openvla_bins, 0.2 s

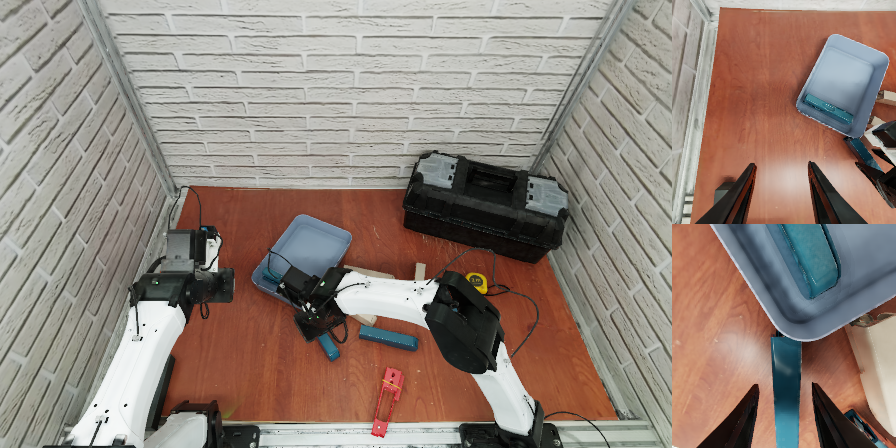R -46 245 887, -14 48 86, 84 -40 36, 53. L -253 125 790, -1 9 100, 100 0 1, 52. Camera 877, 1 -64 -77

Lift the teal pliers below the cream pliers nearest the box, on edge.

128 128 127 128 128 127 147 128 128 128 128 128 128 145
